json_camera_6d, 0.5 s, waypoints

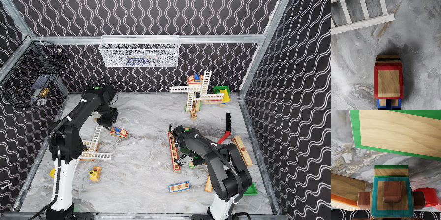R 192 230 903, 58 41 71, -18 -78 60, 26. L -287 80 990, 2 62 79, 27 -76 59, 45. Camera 914, -1 -62 -79
{"right": {"position": [0.192, 0.230, 0.903], "rotation": [-0.798, 0.475, 0.372, -0.181, -0.777, 0.603], "gripper": 0.026}, "left": {"position": [-0.287, 0.080, 0.990], "rotation": [-0.962, -0.201, 0.183, 0.271, -0.760, 0.591], "gripper": 0.045}}

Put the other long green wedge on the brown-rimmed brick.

{"right": {"position": [0.184, 0.220, 0.888], "rotation": [-0.795, 0.472, 0.380, -0.182, -0.784, 0.594], "gripper": 0.028}, "left": {"position": [-0.287, 0.080, 0.990], "rotation": [-0.962, -0.201, 0.183, 0.272, -0.759, 0.592], "gripper": 0.046}}
